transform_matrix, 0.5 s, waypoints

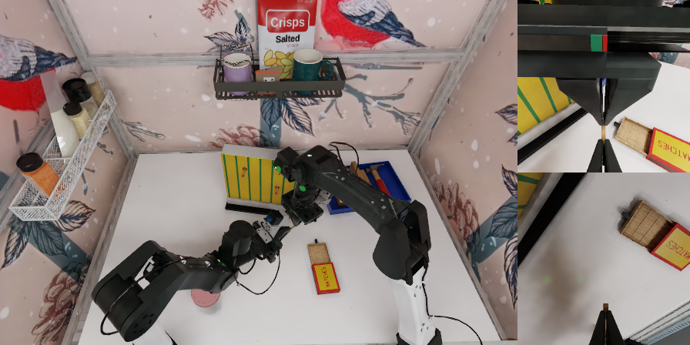R 322 -46 148, -5 7 -100, -82 -57 0, 3. L 301 -15 142, 54 -80 -25, -83 -56 0, 3. Camera -121 64 888, 65 0 -76, -2 -100 -1
right matrix: 0.564 -0.824 -0.052 0.322 -0.821 -0.566 0.071 -0.046 -0.088 0.002 -0.996 0.148; gripper: 0.003
left matrix: 0.140 -0.827 0.544 0.301 -0.207 -0.562 -0.801 -0.015 0.968 0.000 -0.249 0.142; gripper: 0.003

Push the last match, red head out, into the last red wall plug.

right matrix: 0.566 -0.823 -0.050 0.324 -0.820 -0.568 0.072 -0.054 -0.087 0.000 -0.996 0.160; gripper: 0.024
left matrix: 0.145 -0.822 0.550 0.302 -0.202 -0.569 -0.797 -0.014 0.969 0.005 -0.249 0.142; gripper: 0.000
